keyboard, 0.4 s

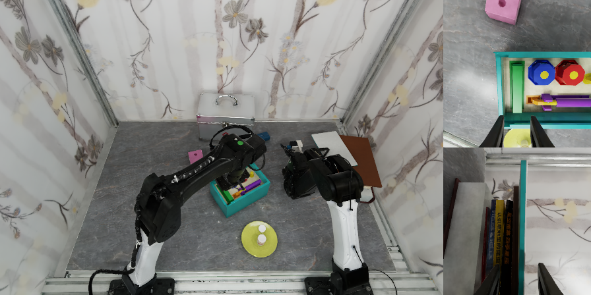R 412 779 595, 86 -1 51, -2 -100 1, 42. L 21 728 427, -12 97 20, 86 0 51, 29. Camera 881, 0 78 63, 100 0 0

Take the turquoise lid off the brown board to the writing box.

L> x1
